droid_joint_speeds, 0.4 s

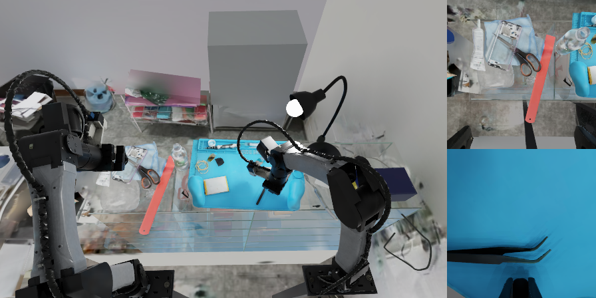R joints 28 113 74 -53 0 -26, 303 -146 20, -2 -1 -100, 81 -58 -1, 14. L joints 13 78 97 -84 7 12, 278 353 301, 44 -1 -90, -1 -100 1, 93. Camera -80 43 888, 55 -1 -84, -3 -100 -1

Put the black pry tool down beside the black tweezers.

[0.00, 0.02, -0.02, 0.04, 0.00, 0.00, 0.93, 0.00, 0.00, 0.00, 0.00, 0.00, 0.00, 0.00]
